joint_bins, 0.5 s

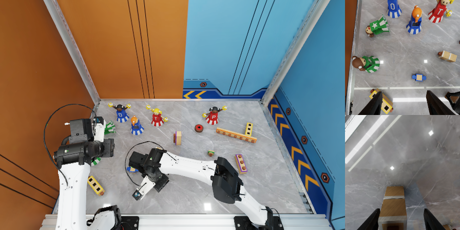R joints 70 134 121 -72 0 -69, 163 140 58, 2 6 -100, 66 75 6, 62. L joints 12 58 69 -67 7 10, 246 337 245, 57 0 -82, 0 -100 0, 61. Camera -122 63 883, 64 0 -77, 0 -100 0

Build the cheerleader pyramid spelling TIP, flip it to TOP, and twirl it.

128 130 121 133 128 128 170 128 128 128 128 128 128 169
